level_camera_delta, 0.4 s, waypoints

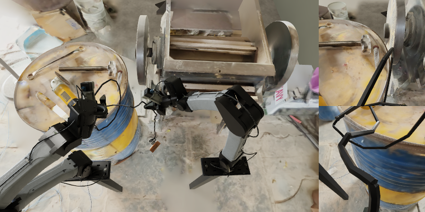R -49 793 427, -86 51 3, 4 2 100, 5. L -235 641 385, 0 39 92, 100 -1 0, 54. Camera 880, 1 88 48, 100 -2 0

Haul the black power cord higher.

R491438509501504506495 L499507488498501502538
